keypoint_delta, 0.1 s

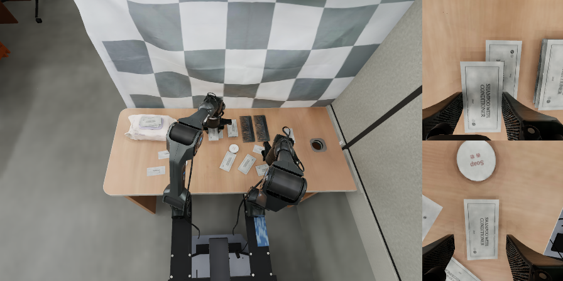R 255 901 335, 0 100 -1, 23 -1 -97, 61. L 9 901 517, 0 100 0, 100 0 7, 46. Camera 940, 0 89 46, 100 0 0

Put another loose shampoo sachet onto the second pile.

R500500500499500504501500496 L502495499493500501513501503
